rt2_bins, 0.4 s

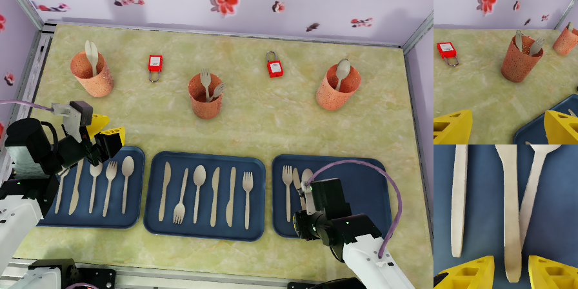R 183 -257 18, 21 5 -98, 20 -98 -1, 28. L 341 225 175, 71 -62 -34, -53 -79 32, 57. Camera 57 -23 879, 34 1 -94, 7 -100 1

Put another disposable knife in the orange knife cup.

0 128 127 127 128 128 128 187 128 128 128 128 128 128 98
